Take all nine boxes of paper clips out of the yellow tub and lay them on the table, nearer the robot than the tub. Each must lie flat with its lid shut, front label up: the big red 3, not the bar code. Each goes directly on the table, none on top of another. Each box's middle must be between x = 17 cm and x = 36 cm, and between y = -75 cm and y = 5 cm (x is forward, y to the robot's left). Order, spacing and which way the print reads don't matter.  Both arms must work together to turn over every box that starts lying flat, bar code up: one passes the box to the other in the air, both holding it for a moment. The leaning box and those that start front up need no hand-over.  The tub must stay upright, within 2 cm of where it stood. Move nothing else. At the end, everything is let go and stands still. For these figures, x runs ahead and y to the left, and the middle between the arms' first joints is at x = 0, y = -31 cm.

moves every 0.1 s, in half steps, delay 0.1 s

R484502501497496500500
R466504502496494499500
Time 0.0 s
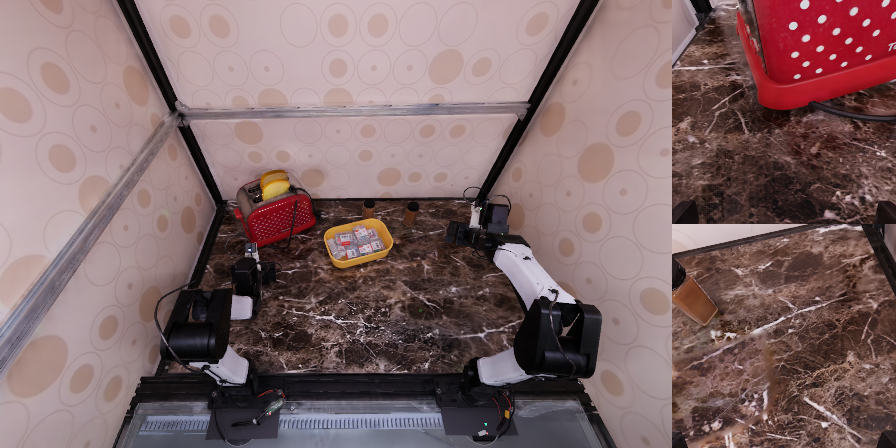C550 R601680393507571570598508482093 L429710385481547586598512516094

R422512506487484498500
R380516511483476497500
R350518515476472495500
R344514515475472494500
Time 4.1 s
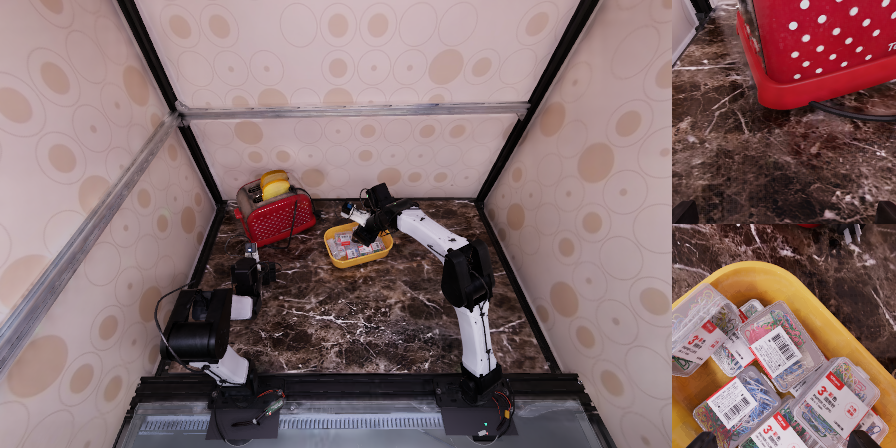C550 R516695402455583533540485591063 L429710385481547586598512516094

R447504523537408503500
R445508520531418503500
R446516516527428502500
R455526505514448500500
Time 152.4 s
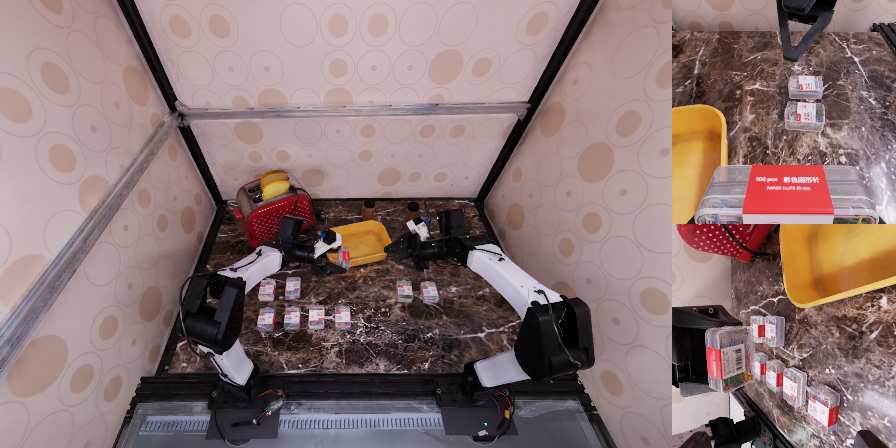C550 R540674367418554520556583503069 L509684368591542505504502400068

R520508489493500487500 L417600461485506626490
R514500497496502493500 L419604456481504619490
R511494503 L416598465484502613490
R510492504 L415586479488500609490
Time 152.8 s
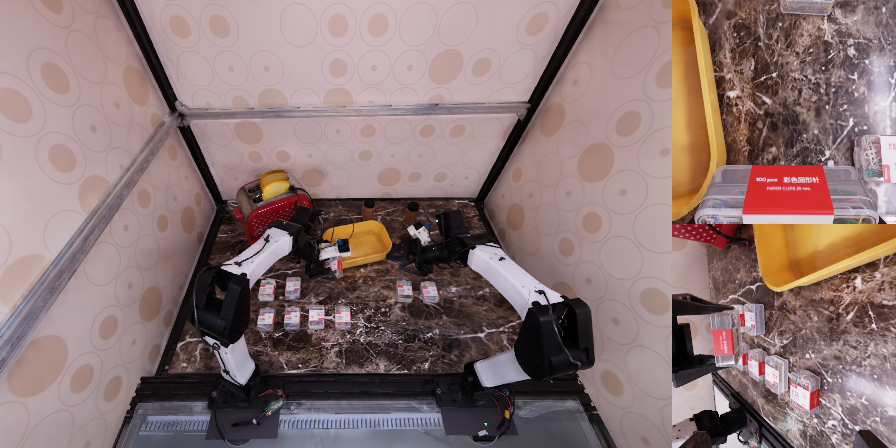C550 R542677364422560517561579501069 L500696366555584502502501400068

R508494506 L421590487493500599490
R506498503 L425596492496498590490
L439592492496496565490
L453580495498496541490
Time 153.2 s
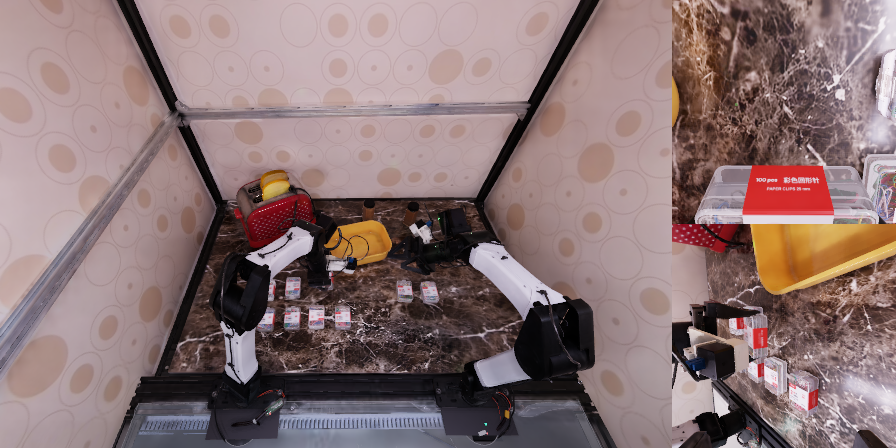C550 R543676365423561518562579501069 L491711364513599499499499400068

L468560495498496524490
L480546497500498514490
L490536501500498508490
L492534497498500507490
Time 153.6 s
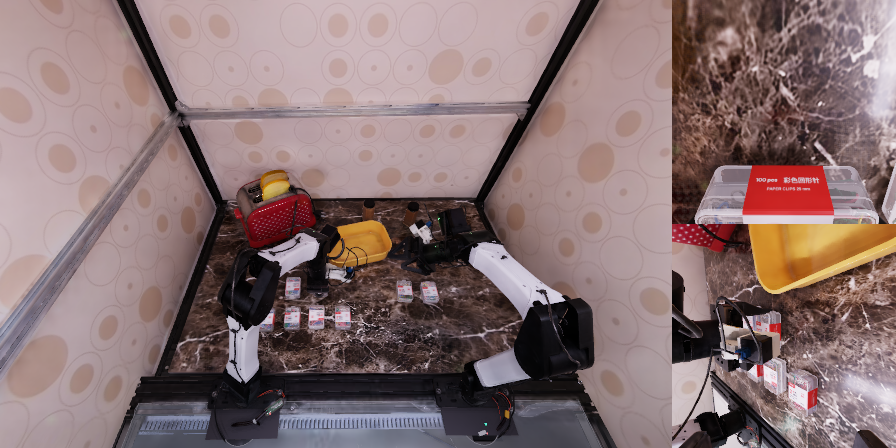C550 R543676365423561518562579500069 L487720364502600500500500400068

L493532496497500506490
L490532493496500507490
L492524491496500507490
L492518491496500507490
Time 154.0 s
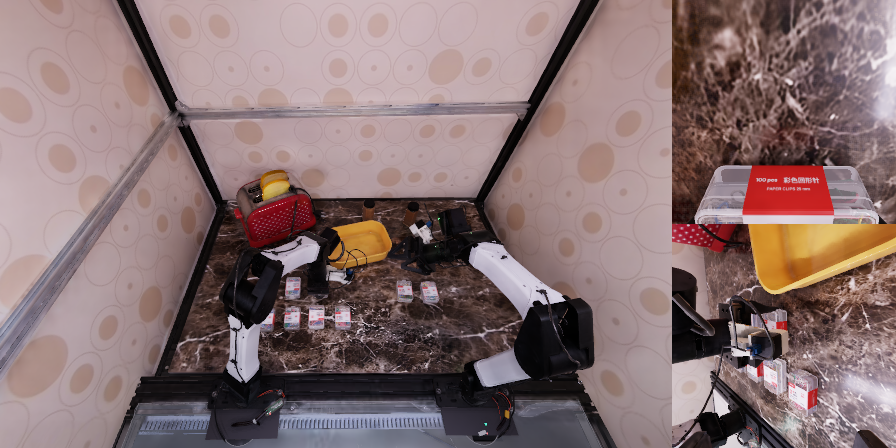C550 R543676365423561518562579500069 L487724365502600501500501400068

L492512491494500506490
L490510490493500507490
L490510487493500507490
L490510487493500507490
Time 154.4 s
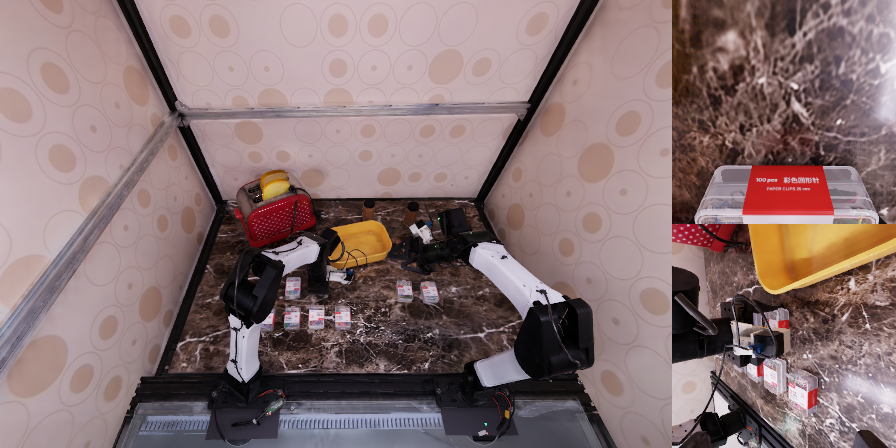C550 R543676365423561518562579500069 L487724365502600502500502400068

L490510487493500507490
L490510487493500507490
L494496491493500507522
L497484494494500506522
L499466496496500504520
L504446504
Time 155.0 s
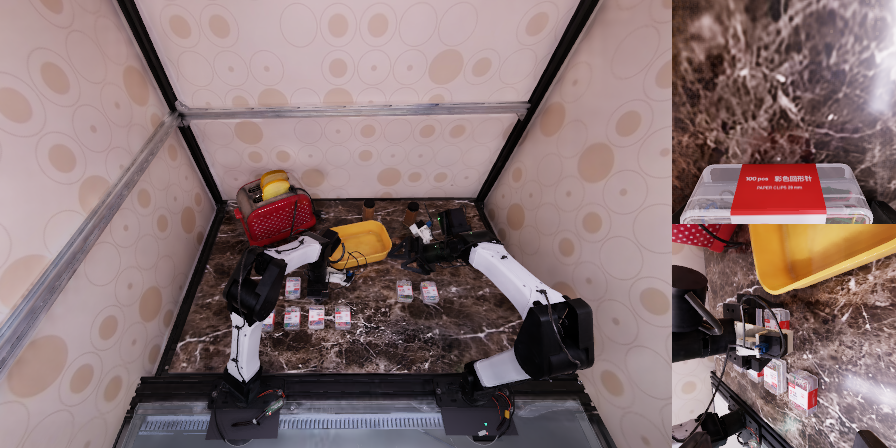C550 R543676365423561518562579500069 L485725363498600497500497400088

L508410509
L506384506504498496500
L506382503506498494500
L503394497506500494500
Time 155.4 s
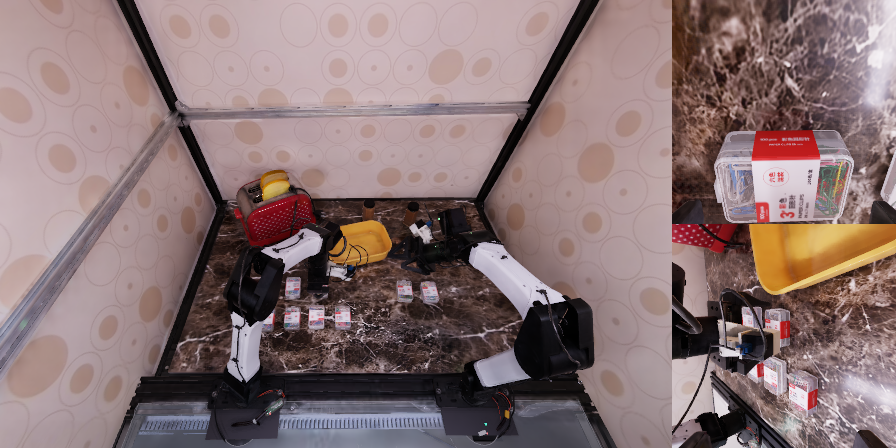C550 R543676365423561518562579500069 L486716365497600496501496400089

L499424493504500496500
L499446493
L501460496504500496500
L503462500507500493500
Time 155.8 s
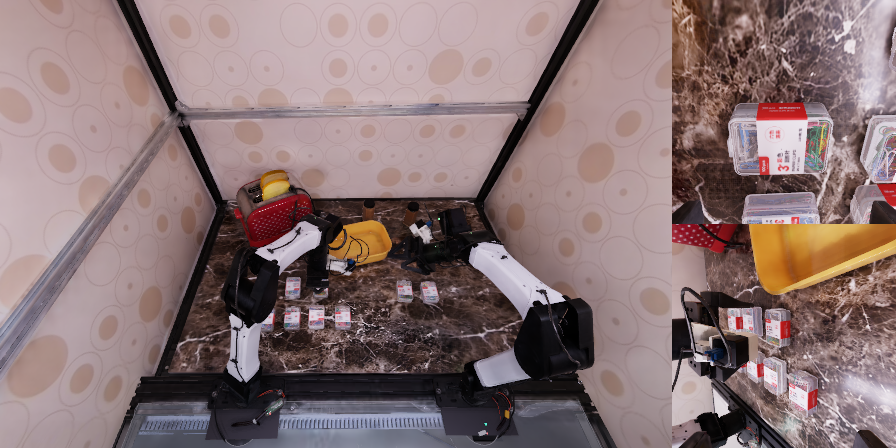C550 R543676365423561518562579500069 L486710364496600495501495400089

L507464504510500493500
L507464507511500492500
L507466507510500493500
L508474506507500493500
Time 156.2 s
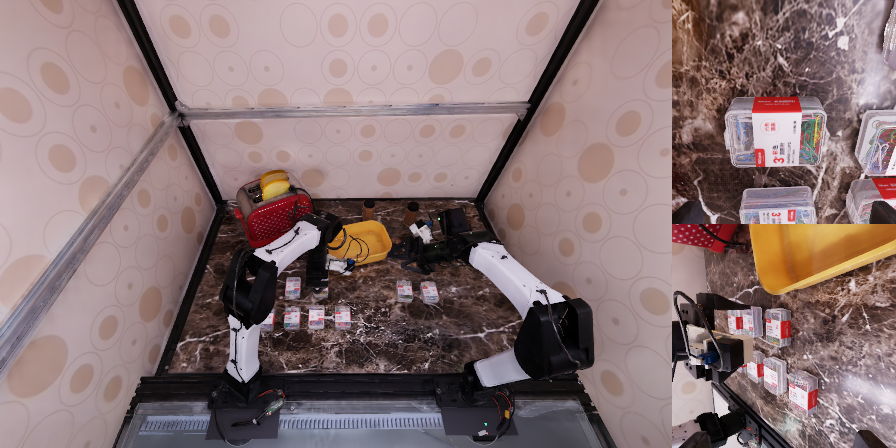C550 R543676365423561518562579500069 L486707364497600496501496400089

L506488503
hold
L503504497
L503506497
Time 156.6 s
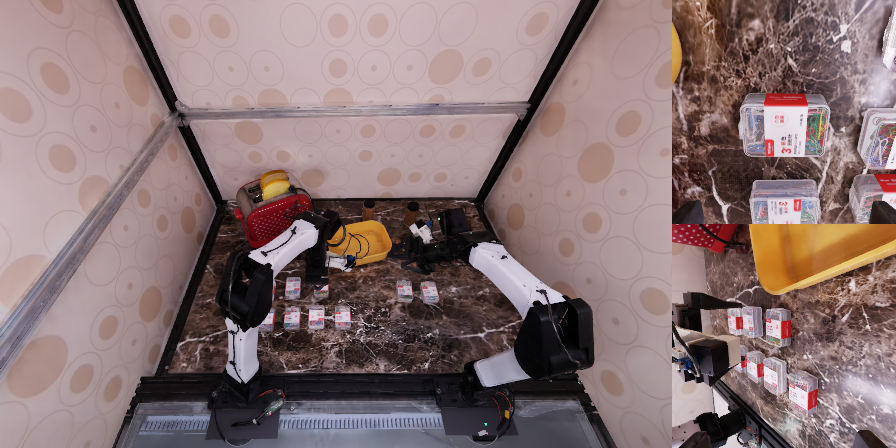C550 R543676365423561518562579500069 L486704365499600499501499400089

L501504499
L501504499
L501504499
L500504500
L500504500
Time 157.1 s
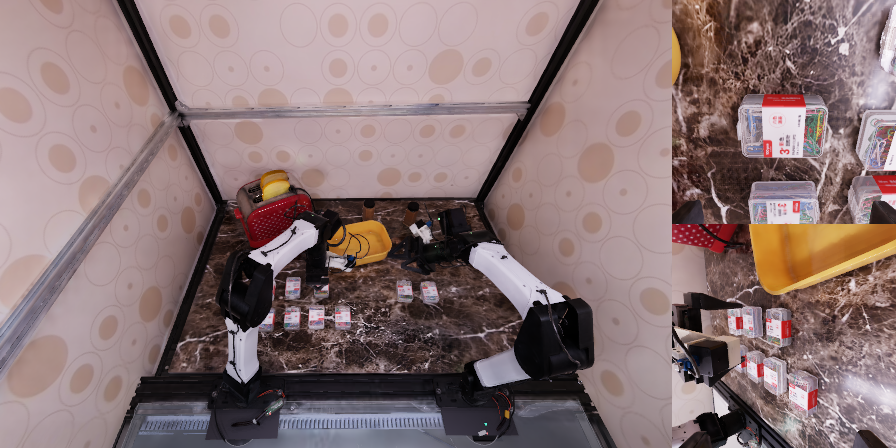C550 R543676365423561518562579500069 L487704365499600499501499400089

L500504500
L500504500
L499504499
L499504499
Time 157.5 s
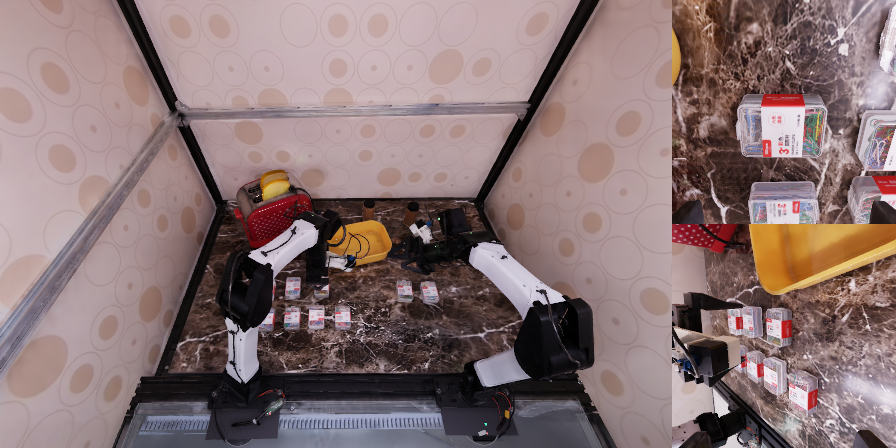C550 R543676365423561518562579500069 L487704365499600499501499400089

L500504500
L500504500
hold
hold
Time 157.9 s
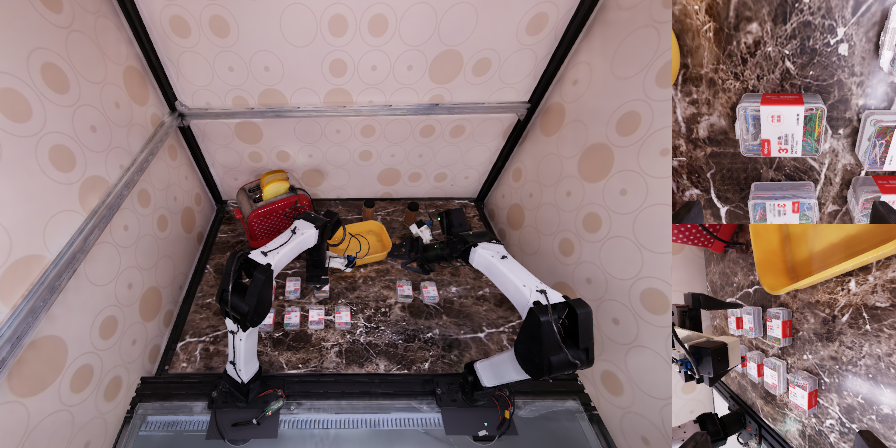C550 R543676365423561518562579500069 L487704365499600499501499400089

hold
hold
hold
hold
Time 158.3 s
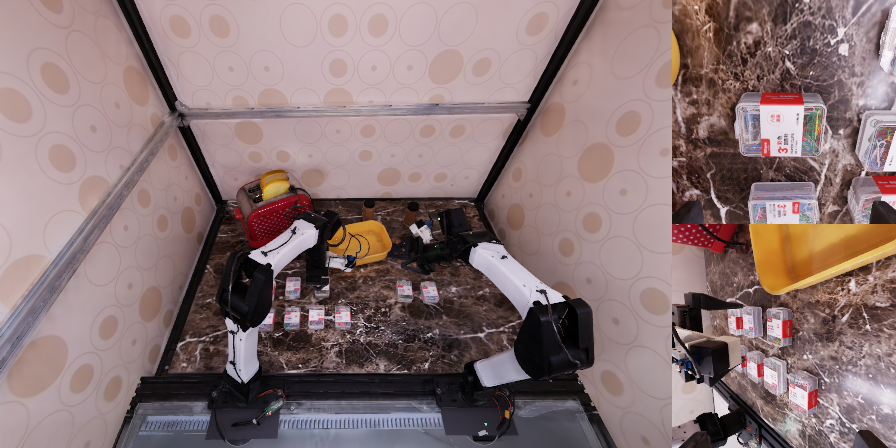C550 R543676365423561518562579500069 L487704365499600499501499400089

done
